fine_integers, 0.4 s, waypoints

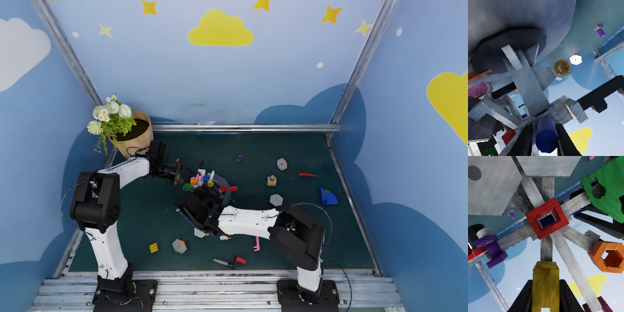R 325 35 177, 94 -3 -33, 20 84 50, 22. L 391 103 120, 6 -87 -49, 88 -18 44, 25. Camera -122 -54 889, 63 0 -77, 0 -100 0
32512,3487,17727,5565,18449,3579,2221,39070,10275,12042,18116,11297,-5827,2478

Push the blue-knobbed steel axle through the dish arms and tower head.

32415,3393,17485,5510,18021,3607,3757,39160,11374,12664,18076,11364,-5596,2445
